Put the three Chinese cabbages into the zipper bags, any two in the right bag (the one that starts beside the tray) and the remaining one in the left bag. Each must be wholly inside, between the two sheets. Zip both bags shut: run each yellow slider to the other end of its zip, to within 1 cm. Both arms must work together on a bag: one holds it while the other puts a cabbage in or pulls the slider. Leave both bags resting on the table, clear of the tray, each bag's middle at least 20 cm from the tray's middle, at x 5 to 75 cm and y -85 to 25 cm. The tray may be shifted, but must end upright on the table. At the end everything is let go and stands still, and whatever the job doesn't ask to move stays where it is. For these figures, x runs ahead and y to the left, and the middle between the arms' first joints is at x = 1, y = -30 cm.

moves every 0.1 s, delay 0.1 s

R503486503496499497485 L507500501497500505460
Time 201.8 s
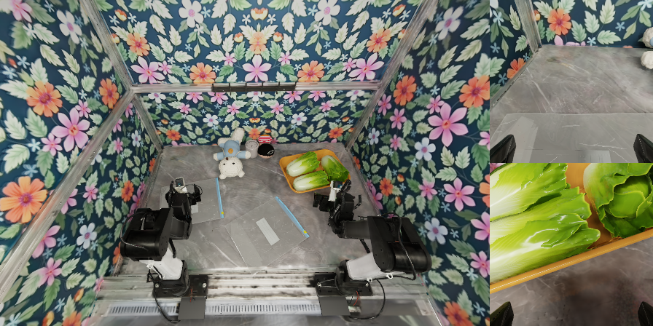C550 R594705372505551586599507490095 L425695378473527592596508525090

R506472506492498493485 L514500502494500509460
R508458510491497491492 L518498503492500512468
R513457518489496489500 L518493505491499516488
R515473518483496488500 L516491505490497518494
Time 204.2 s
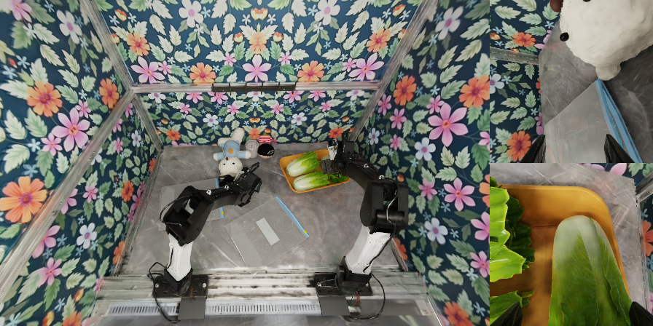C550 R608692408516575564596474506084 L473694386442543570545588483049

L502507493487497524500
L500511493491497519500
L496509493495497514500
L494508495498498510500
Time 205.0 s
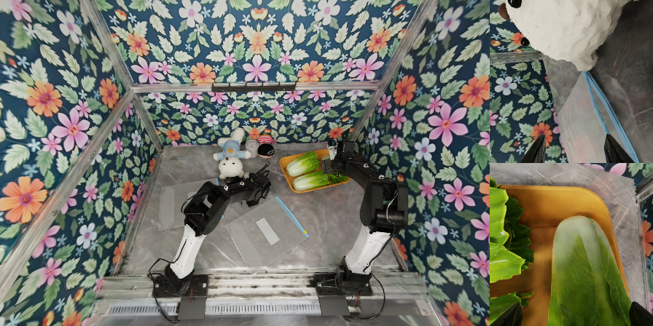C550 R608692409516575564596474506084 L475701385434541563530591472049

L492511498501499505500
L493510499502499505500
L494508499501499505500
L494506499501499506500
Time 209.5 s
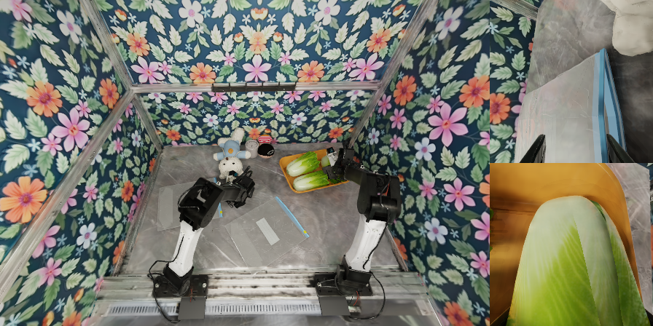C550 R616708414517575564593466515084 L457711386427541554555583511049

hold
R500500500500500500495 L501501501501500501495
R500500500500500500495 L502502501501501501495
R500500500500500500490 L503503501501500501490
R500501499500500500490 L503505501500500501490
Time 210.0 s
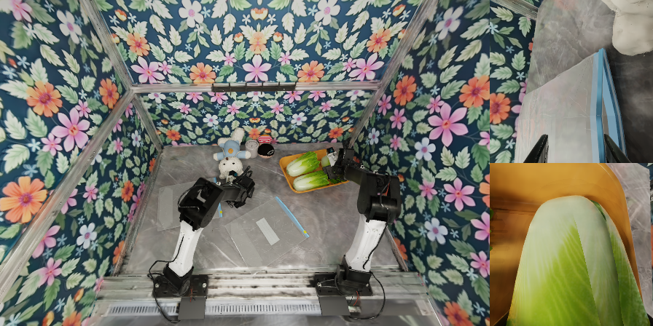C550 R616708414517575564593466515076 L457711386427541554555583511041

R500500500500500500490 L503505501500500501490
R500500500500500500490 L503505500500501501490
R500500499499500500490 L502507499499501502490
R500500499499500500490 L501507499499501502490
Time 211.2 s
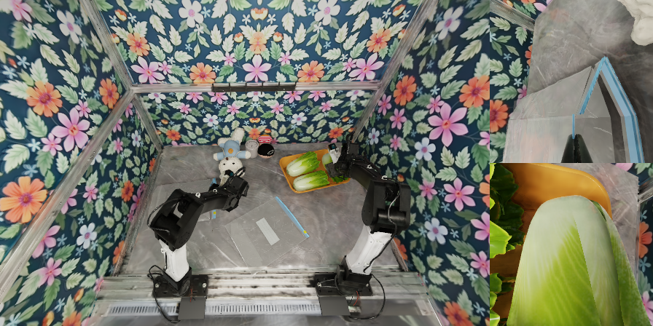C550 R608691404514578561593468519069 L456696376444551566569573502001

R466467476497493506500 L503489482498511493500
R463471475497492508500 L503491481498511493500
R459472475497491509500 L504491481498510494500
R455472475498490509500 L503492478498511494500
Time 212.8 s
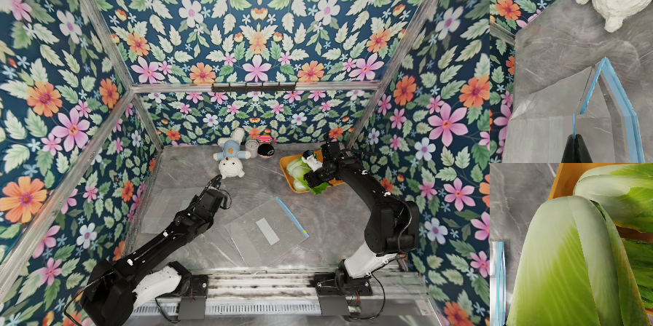C550 R569684379477590538585499553069 L453682355474560576582555484001

R466471483500492509500 L504509499497503502500
R466472482500493510500 L503509499497503502500
R464474480499493510500 L503508499498503502500
R456475476498491511500 L503507500498503501500
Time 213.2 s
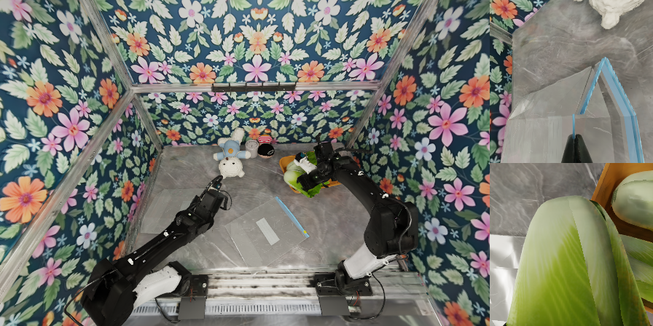C550 R559682374469590531580507560069 L454683354475561575581556482001

R465475481500493510500 L503503501
R466477481499493510500 L503500502
R465479480499493511500 L502498502
R460481476498491511500 L501498502
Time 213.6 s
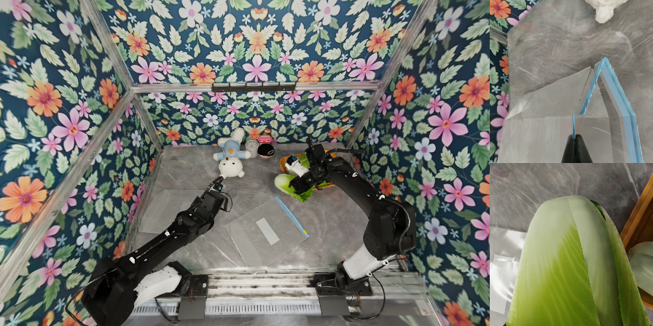C550 R550682369461589524574515565069 L454685354476562574580556479001

R454484472497489512500 L500498501
R455488471496490513500
R457492471495490512500
R457494472495490513500
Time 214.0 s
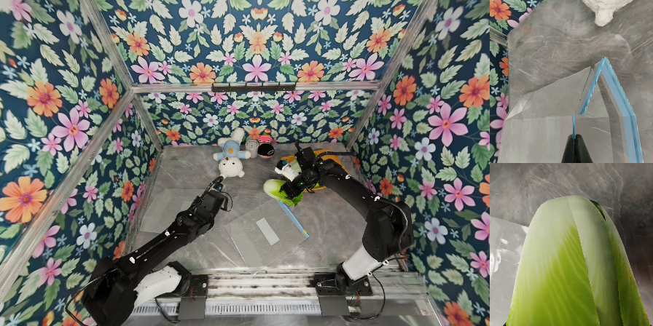C550 R537683361452587513565525572069 L454684354476562575581556480001

R455494474495490513500
R455497475495490513500
R454499475494490513500
R454501475493490512500
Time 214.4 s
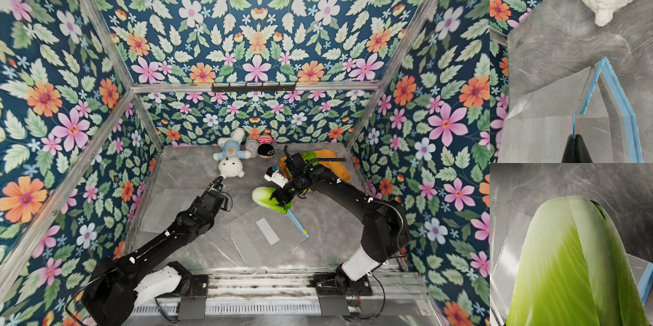C550 R524684353444583503554534577069 L454684354476562575581556480001

R454501476493490512500
R454500475493490513500
R455499475493490513500
R457498476493490513500
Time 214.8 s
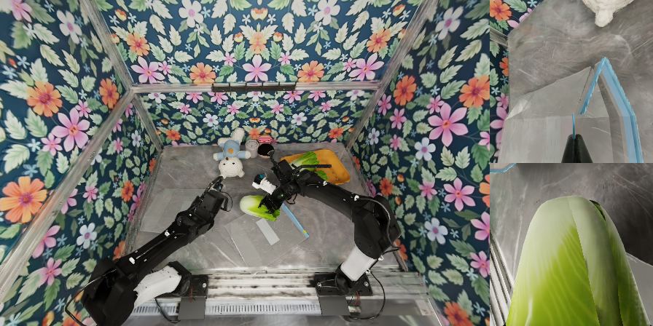C550 R510689345437577490542544579069 L454684354476562575581556480001

R467495482495492511500
R471493484496493510500
R474492486496494509500
R475493486496494509500
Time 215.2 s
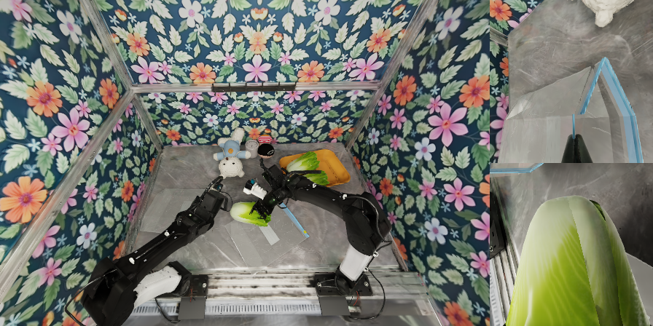C550 R504690341434574484535549580069 L454684354476562575581556480001

R477493487496495508500
R480490489497495508500
R482489491498496507500
R483489491498496507500
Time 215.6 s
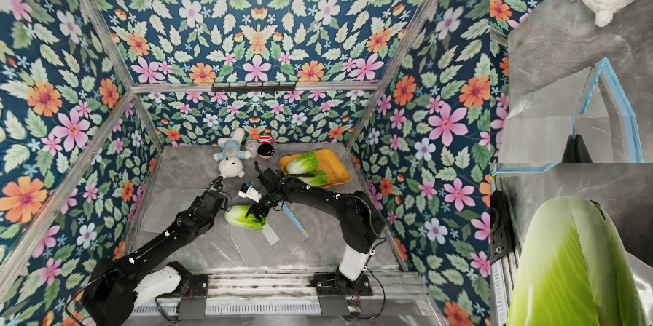C550 R500692338433571479531553579069 L454684354476562575581556480001

R484489491498496507500
R484488492498496507500
R484488492498496507500
R486488493498497506500
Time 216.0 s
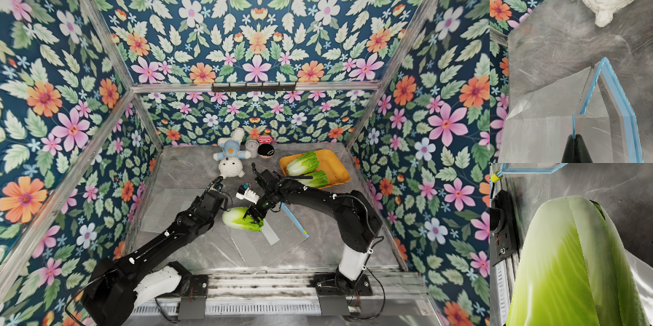C550 R497693337432570476528555579069 L454684354476562575581556480001

R488487495499497506500
R490486496499498505500
R491486497500498505500
R491486497500498505500
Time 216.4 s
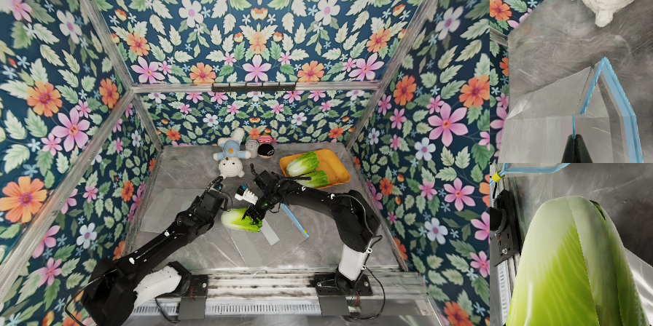C550 R496693336432569475528555579069 L454684354476562575581556480001

R491486497500498505500
R492487498500498505500
R494488499500499504500
R497492500
R499495500
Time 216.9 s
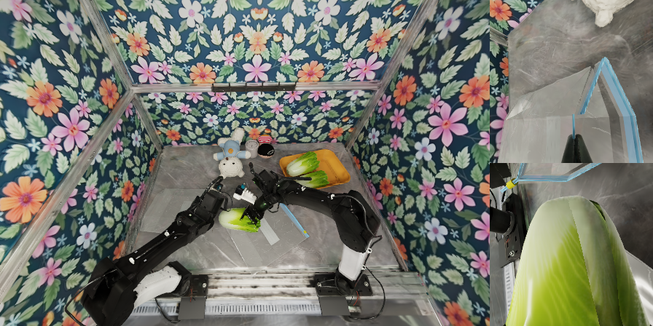C550 R494691335430566474524557578069 L454684354476562575581556480001

R500497500
R500497500
R500497500
R500497500
R500497501
R500497501
R500498501
R501498500
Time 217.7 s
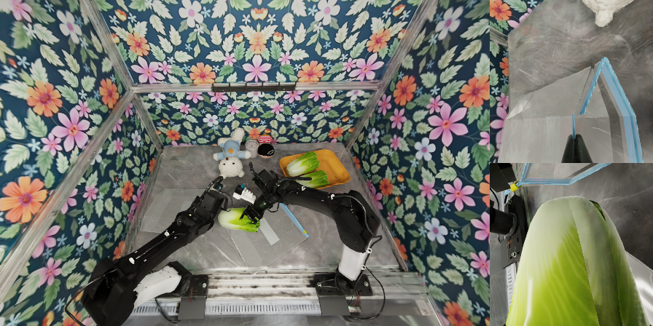C550 R494690336429566474524557578069 L454684354476562575581556480001

hold
hold
hold
hold
hold
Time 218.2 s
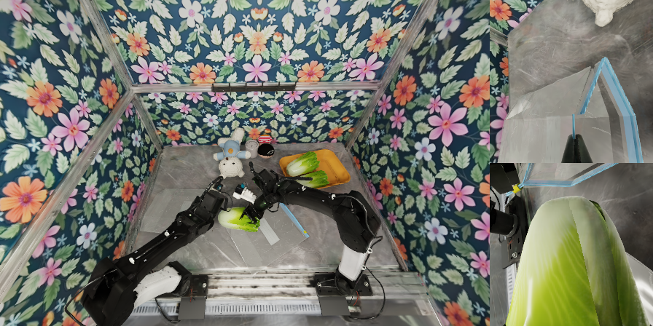C550 R494689336429566474524557579069 L454684354476562575581556480001

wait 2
R494495505494501495500 L501500500499500495500
R487489510488503490500 L501501500498499491500
R482486515483504487500 L501500500497500487500
R486498509479504483500 L501500501497499485500
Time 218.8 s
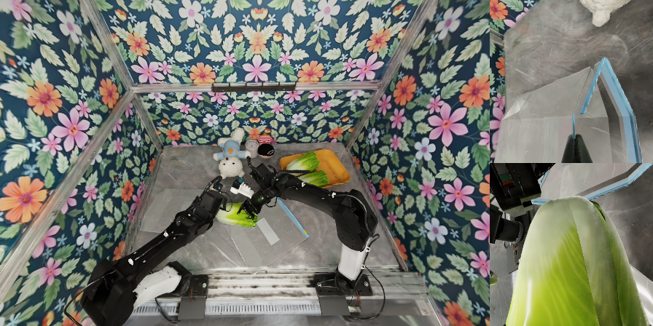C550 R488680341429566474526558577069 L454684354479564574583551479001

R496512499478503482500 L503500501497500486500
R497517494480503484500 L505500501497500488500
R498519491482502485500 L505499501498500489500
R495519492484501487500 L505497502499499489500
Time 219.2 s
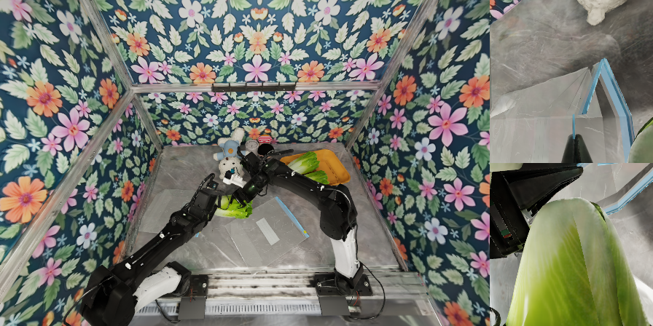C550 R485678344435569468535564568069 L454686353486569571588542477001

R497520493488501490500 L504495502500499491500
R498520493489501491500 L504495503500499492500
R498519494489501491500 L503494503500499492500
R494518497490501492500 L503494504501499492500
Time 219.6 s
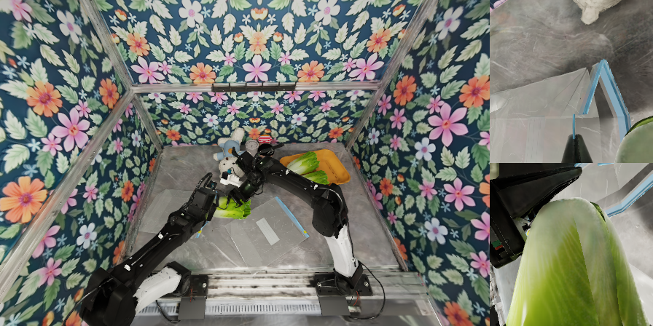C550 R483679343438570464538566564069 L455686353490571570590536476001

R493518498490501492500 L502493504501499492500
R495519496490501491500 L503492504501499492500
R498519495491500492500 L503493504501499493500
R501519494492500493500 L503493504501499495500
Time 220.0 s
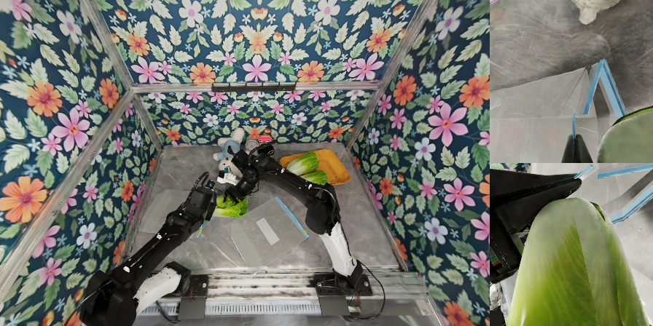C550 R480678344440571462541567562069 L455686353494572569592532476001

R503520494493500494500 L503493504502499496500
R502519496493500494500 L502492504502498496500
R502519496494500495500 L502492504502498497500
R501519496494500495500 L502492504502499497500
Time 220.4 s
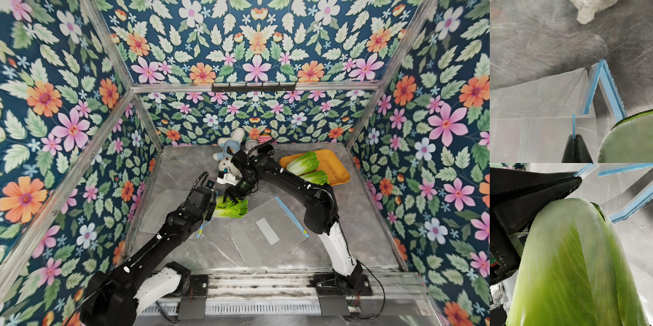C550 R480679344441571461542568561069 L455686353494572569592530476001

R501517496495500496500 L501493504
R501512497496500497500 L500496502
R501507497497500498500 L500498501
R501503498 L501498501
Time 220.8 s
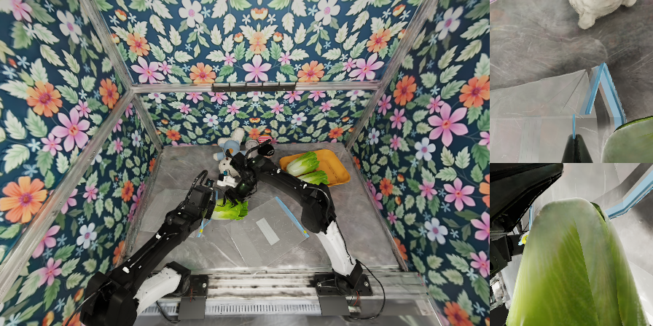C550 R480683343444571459544568558069 L455685354495571570593529477001

hold
hold
hold
hold
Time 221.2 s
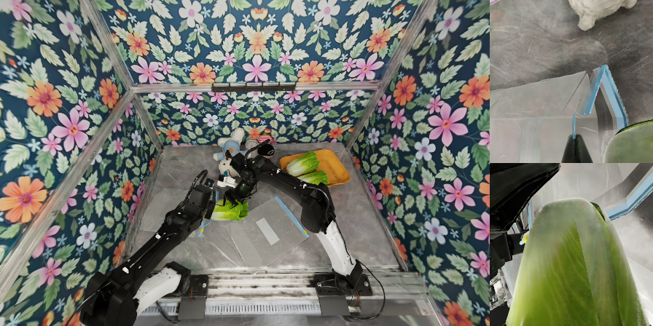C550 R481683343444571458544569557069 L455685354495571570593529477001

hold
R495505501500500499500 L500500500500500499500
R490508502501500498500 L500500500500500497500
R484510503501499497500 L500500500499500496500
R482508505502499497500 L500500500499500495500
R483510506505500500500 L501501500499500495500
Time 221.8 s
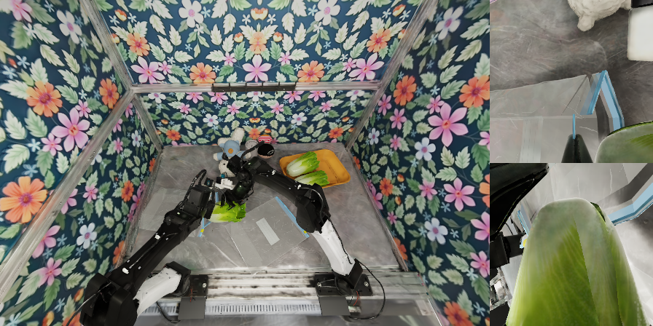C550 R475688343446571456544569557069 L455684354498572570594526477001

R486514506506500502500 L502501500499500496500
R486517507507501503500 L501501500499500496500
R482517509509500505500 L501500500499500496500
R480516510509501506500 L500500500499500496500
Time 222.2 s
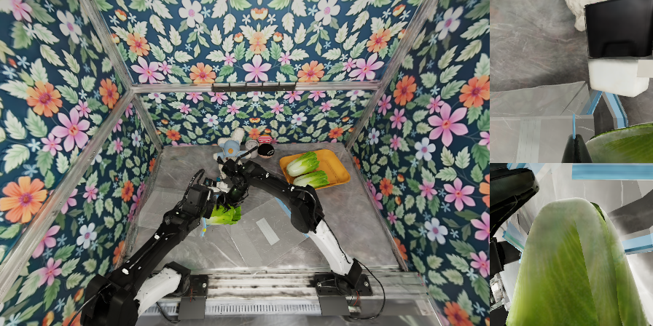C550 R472692342445571456543569558069 L455685354500572569595522477001

R480515511508501507500 L501500500499500496500
R480514511508501506500 L503499501500500496500
R485509510506501505500 L502498501
R488507509505501504500 L501498501
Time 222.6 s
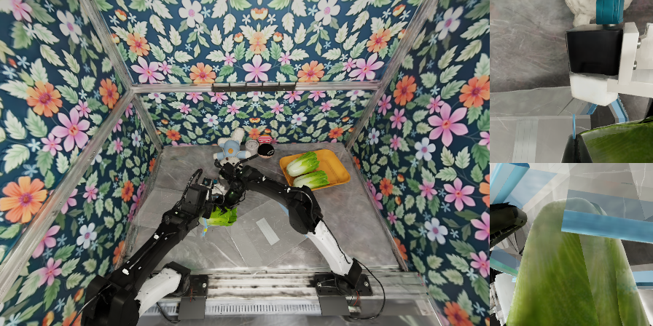C550 R468697343442570458540569560069 L455685354502573568595520477001

R490506509505501504500 L500498501
R490507509504501503500 L500498501501500498500
R490508507504501503500
R489508506504501503500
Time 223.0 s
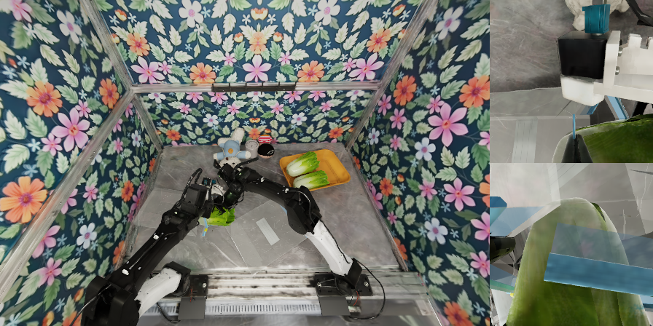C550 R465699344440569459539569561069 L455685354502573568596518477001

R489505506504501504500
R491503506504501503500
R494502506503501502500
R496502506503501502500
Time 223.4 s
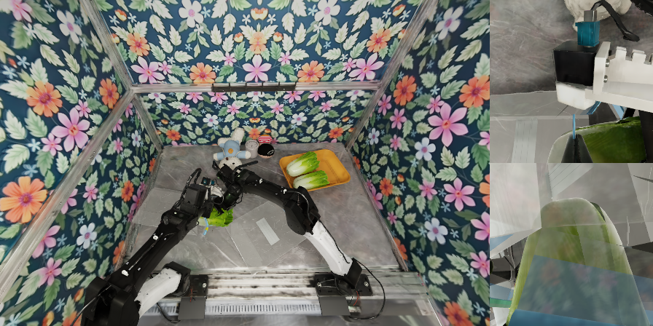C550 R464700344439569460538569562069 L455684354503573569596518477001

R496501506503501502500
R497501506503500502500
R497500505503500502500
R498500505 L499502499
